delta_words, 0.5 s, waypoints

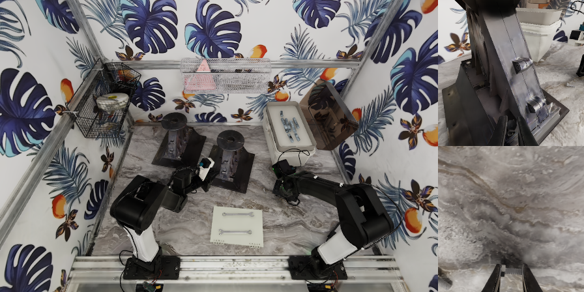R 298 875 425, 14 95 28, 91 -1 -41, 23. L -9 790 490, 76 23 61, 63 -2 -78, 10. Camera 893, 1 78 63, 100 -1 0

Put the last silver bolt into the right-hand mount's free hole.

R up 1 tipaway 1 close 23 L down 8 tipnear 1 tipleft 1 close 10
